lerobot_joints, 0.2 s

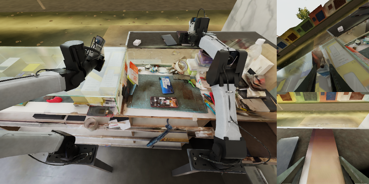R joints 1 148 141 -17 -1 0, 716 -295 188, 92 4 -40, 4 -100 -1, 83. L joints -16 72 43 17 -12 28, 406 228 247, 98 -7 -21, -16 -85 -50, 32. Camera -90 -1 549, 64 5 -77, 5 -100 -2
{"right_j1.pos": 1.1, "right_j2.pos": 147.9, "right_j3.pos": 141.4, "right_j4.pos": -16.6, "right_j5.pos": -1.5, "right_j6.pos": 0.0, "right_grip.pos": 90, "left_j1.pos": -16.3, "left_j2.pos": 71.5, "left_j3.pos": 42.6, "left_j4.pos": 16.7, "left_j5.pos": -12.3, "left_j6.pos": 28.3, "left_grip.pos": 35}

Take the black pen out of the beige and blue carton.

{"right_j1.pos": 0.3, "right_j2.pos": 147.3, "right_j3.pos": 140.1, "right_j4.pos": -16.9, "right_j5.pos": 0.3, "right_j6.pos": 0.2, "right_grip.pos": 87, "left_j1.pos": -16.1, "left_j2.pos": 72.2, "left_j3.pos": 43.6, "left_j4.pos": 17.1, "left_j5.pos": -11.5, "left_j6.pos": 28.4, "left_grip.pos": 34}
